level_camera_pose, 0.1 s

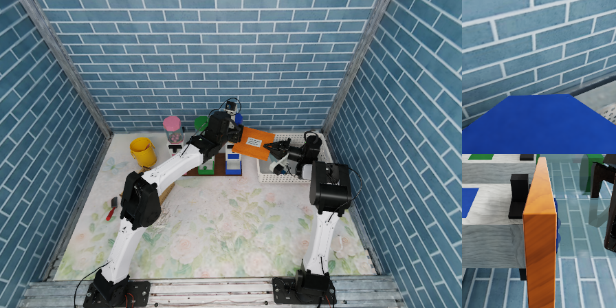R 148 704 625, -94 0 34, 0 -100 -2, 6. L 12 630 676, 36 35 87, 92 1 -38, 65. Camera 867, 0 77 64, 100 0 0
R537676406406500534500400498006 L503657419536535587592501462065

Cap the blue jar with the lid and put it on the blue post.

R544675402406500534501400502000 L503658419535536586592502462041
